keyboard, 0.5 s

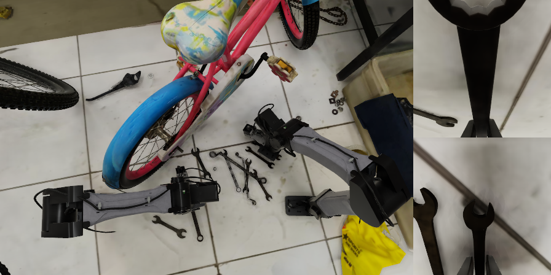R 241 866 142, 1 100 -1, 56 1 83, 14. L -44 828 -61, 8 97 -24, 96 -1 28, 13. Camera 881, 1 98 21, 100 -1 0

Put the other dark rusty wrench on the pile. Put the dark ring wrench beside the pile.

R> x14 L> a1 f15 x13
